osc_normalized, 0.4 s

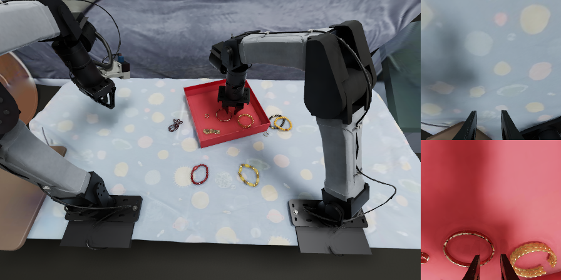R 341 -57 28, -2 -1 -100, -10 -99 2, 24. L 290 338 120, -3 0 -100, -57 -82 1, 29. Camera -80 9 548, 50 1 -87, 2 -100 0

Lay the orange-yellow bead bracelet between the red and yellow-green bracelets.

[0.000, -0.037, 0.195, -0.001, -0.008, -0.025, 0.47, 0.000, 0.000, 0.000, 0.000, 0.000, 0.000, 0.35]
